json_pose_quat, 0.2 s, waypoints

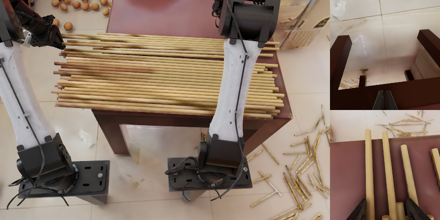R 427 -368 17, -11 -64 -76, -99 16 1, 54. L 454 267 -14, 7 -37 -93, 99 -9 11, 6. Camera -124 -36 608, 46 -6 -89, -5 -100 4
{"right": {"position": [0.427, -0.368, 0.017], "rotation": [0.267, 0.610, -0.712, 0.223], "gripper": 0.054}, "left": {"position": [0.454, 0.267, -0.014], "rotation": [0.166, 0.731, 0.655, -0.098], "gripper": 0.006}}

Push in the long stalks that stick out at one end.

{"right": {"position": [0.426, -0.363, 0.019], "rotation": [0.264, 0.614, -0.712, 0.215]}, "left": {"position": [0.449, 0.265, -0.014], "rotation": [0.163, 0.729, 0.656, -0.105], "gripper": 0.007}}
